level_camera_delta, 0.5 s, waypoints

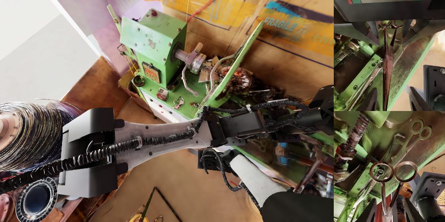R 345 441 53, -6 100 -1, 7 -1 -100, 39. L 261 445 46, 71 71 4, 6 -1 -100, 46. Camera 666, -5 96 29, 100 5 0

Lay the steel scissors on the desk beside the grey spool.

R500500500500500500495 L502505505500499501488
